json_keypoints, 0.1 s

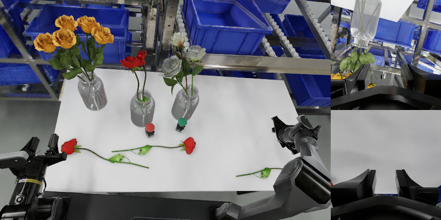R 341 -563 96, 35 -27 -90, 85 49 18, 31. L 189 325 210, 96 13 -24, -18 96 -22, 48. Camera -2 15 845, 48 -9 -88, 5 -99 13
{"right": {"points": [299.2, -530.5, 203.7, 319.6, -575.6, 91.5, 362.8, -550.6, 100.8]}, "left": {"points": [73.8, 308.8, 239.1, 183.0, 357.0, 203.0, 195.5, 292.1, 217.7]}}

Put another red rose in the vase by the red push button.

{"right": {"points": [264.1, -571.2, 188.3, 258.2, -596.3, 68.4, 306.0, -583.3, 73.8]}, "left": {"points": [73.7, 308.8, 239.0, 182.9, 357.2, 203.1, 195.5, 291.8, 218.0]}}
